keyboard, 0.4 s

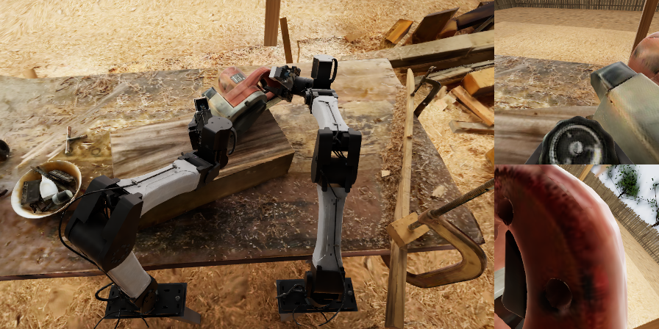R 64 614 731, -87 15 46, 30 -57 76, 50. L -138 612 554, -30 23 93, 95 3 30, 50. Camera 826, -1 84 54, 100 1 0

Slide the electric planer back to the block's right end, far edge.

R> d13 r2 w3 i1 e3 x40 L> d5 w12 e3 j1 x6
